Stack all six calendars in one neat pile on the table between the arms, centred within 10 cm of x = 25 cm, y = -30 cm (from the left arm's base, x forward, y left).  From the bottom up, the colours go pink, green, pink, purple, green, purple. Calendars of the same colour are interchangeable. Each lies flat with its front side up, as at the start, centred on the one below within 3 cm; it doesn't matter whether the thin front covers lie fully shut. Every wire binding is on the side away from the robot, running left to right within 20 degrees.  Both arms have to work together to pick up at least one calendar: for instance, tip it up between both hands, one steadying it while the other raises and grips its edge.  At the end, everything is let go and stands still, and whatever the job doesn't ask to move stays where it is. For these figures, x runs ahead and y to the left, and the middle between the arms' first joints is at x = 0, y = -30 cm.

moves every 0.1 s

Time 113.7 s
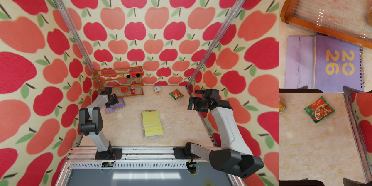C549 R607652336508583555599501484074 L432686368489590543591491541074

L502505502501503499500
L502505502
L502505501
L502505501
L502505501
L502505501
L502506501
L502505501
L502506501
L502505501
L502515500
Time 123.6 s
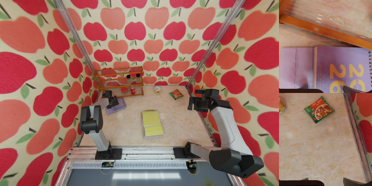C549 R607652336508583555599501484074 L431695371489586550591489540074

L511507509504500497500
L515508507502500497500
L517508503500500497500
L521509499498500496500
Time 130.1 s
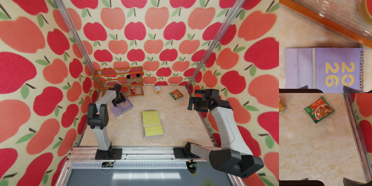C549 R607652336508583555599501484074 L450685369489595530584493554074

L500503499
L499503499
L500503499
L500503499
L500503499
L500503499
L500503499
L500503499
L499513499
L499523500500500500500
L499530500
L500531502
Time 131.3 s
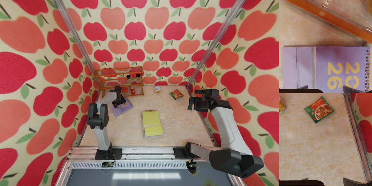C549 R607652336508583555599501484074 L450690367488595529584494554074

L500528505
L500528506
L500526504
L500524503
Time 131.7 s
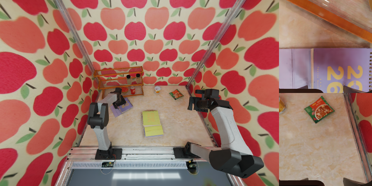C549 R607652336508583555599501484074 L450695369489594532584492554074

L501519501498501501486
L501516501498500501486
L501516500498500500484
L501517499497500499492
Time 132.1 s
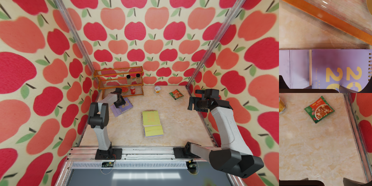C549 R607652336508583555599501484074 L451695370489594534584490554056

L502517499499500497489
L503517498500501494494
L504514497501501491494
L506512499502501489500
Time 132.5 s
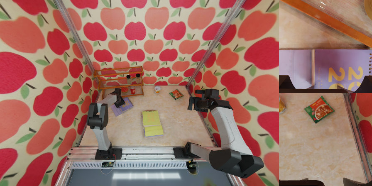C549 R607652336508583555599501484074 L451695370491592537583486554045

L509505500502501489500
L511498501502502490500
L511488503503501489500
L514478504505501487500
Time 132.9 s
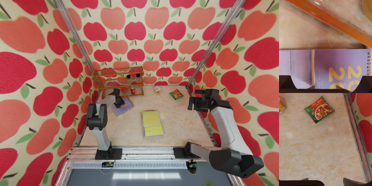C549 R607652336508583555599501484074 L452695371499592539582478553043

L515463504507502483500
L515451504509502481500
L518455505508503479495
L521463505506503478495
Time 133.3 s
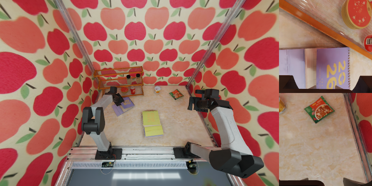C549 R607652336508583555599501484074 L456682372514587548577460549038

L523476505504505478485
L522483506503505478488
L520487508504505479480
L518491508504505480493
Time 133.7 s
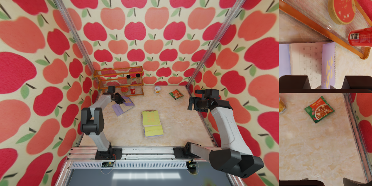C549 R607652336508583555599501484074 L462677373532580550570444545012

L516499507503506482482
L514508505501506484494
L512510502499504489500
L510511499497503494500
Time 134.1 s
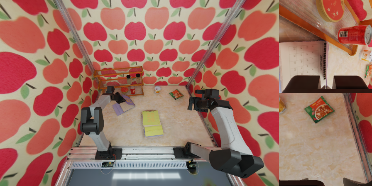C549 R607652336508583555599501484074 L465675375543574552564434540001

L513507497497499497500
L518503495496497499500
L524500493495492501500
L526496490494487503500
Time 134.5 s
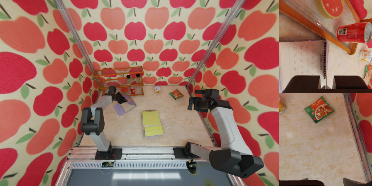C549 R607652336508583555599501484074 L470675374541575552563435543001

L524494491493480504500
L520493494492473505500
L515495497492465505500
L511497499492459504500
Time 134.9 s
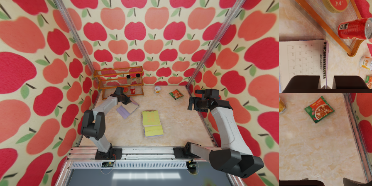C549 R607652336508583555599501484074 L479673372526580555555442559001

L505499501492455503500
L500501502492452503500
L494501504492453502500
L491503503492455502500
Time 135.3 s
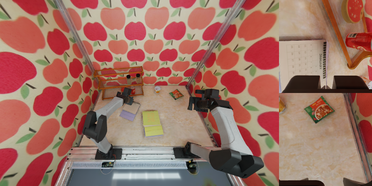C549 R607652336508583555599501484074 L483672371502583555529447580001

L489507504493463502500
L489510503494471502500
L491510501495481501500
L493507502497488501500
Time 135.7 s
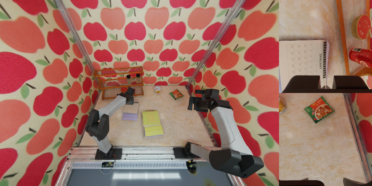C549 R607652336508583555599501484074 L481672372487585551508450586001

L495507501497493501500
L497507501497496501500
L499507501497498501500
L499507501497498501500
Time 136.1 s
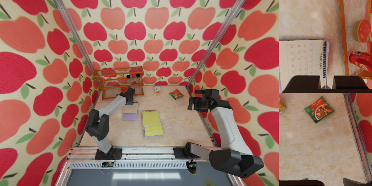C549 R607652336508583555599501484074 L480673372486585550504450586001

L500507501497499501500
L500507501497499501500
L500507501497499501500
L500507501497499501500
L500507501497499501500
L500507501497499501500
L500507501497499501500
L500507501
L500507500
